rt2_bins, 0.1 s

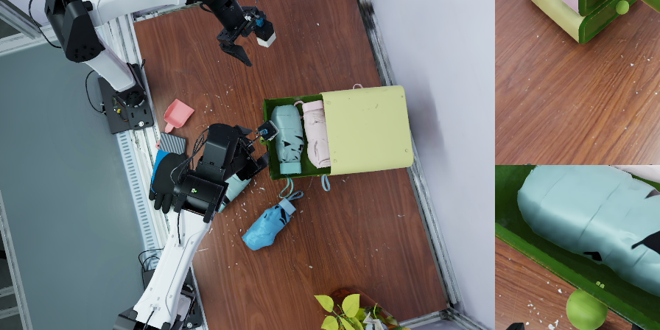R 309 48 195, 62 27 -74, 38 -92 -2, 60. L 368 277 183, 41 -57 -71, -80 -60 1, 63. Camera 269 -38 915, 1 6 -100, 97 -25 -1

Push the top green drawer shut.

0 141 127 128 129 124 117 78 128 128 128 128 128 128 72
